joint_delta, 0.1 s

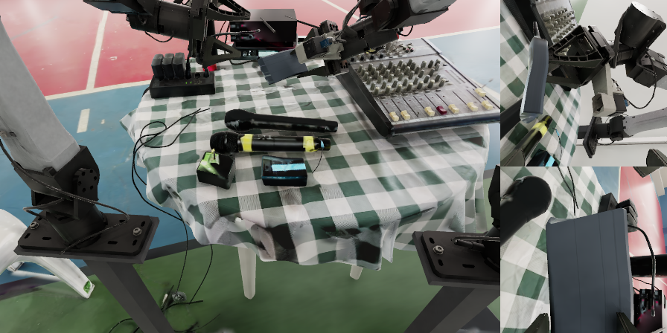R joints 22 105 64 -1 -45 -98, 375 -28 131, 22 85 -49, 51 33 79, 48. L joints -11 89 56 -9 67 -28, 320 89 211, 10 -96 -26, -34 -28 90, 89. Camera -252 0 412, 72 11 -68, 10 -99 -5

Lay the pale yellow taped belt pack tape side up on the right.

R478480454649372421478 L500500500500500500501
